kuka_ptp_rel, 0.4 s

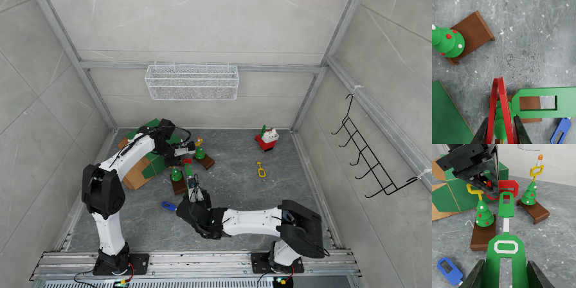R joints 73 90 50 2 51 30, 237 31 155, 88 26 -40, 28 -96 1, 43. L joints -21 112 101 -65 19 53, 380 100 144, 9 -40 -91, -97 -23 0, 25. Camera -124 -42 876, 65 -2 -76, -1 -100 2

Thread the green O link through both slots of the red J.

R: PTP_REL {A1 -0.50, A2 0.59, A3 0.12, A4 1.29, A5 0.07, A6 -0.66}
R: GRIP(0.0)
L: GRIP(12.9)
